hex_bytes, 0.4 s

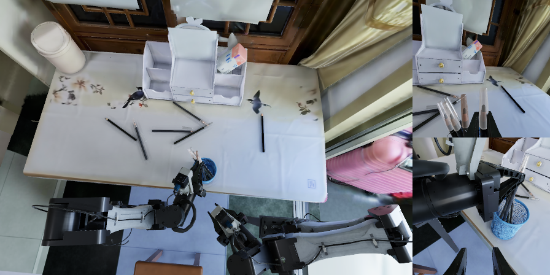R 27 719 -7, -64 42 64, 71 -1 71, 30. L -19 708 133, 40 -2 92, 90 -20 -39, 10. Camera 885, 0 95 30, 100 0 0

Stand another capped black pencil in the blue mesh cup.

800800800800800800AD7804801800800800800F6E
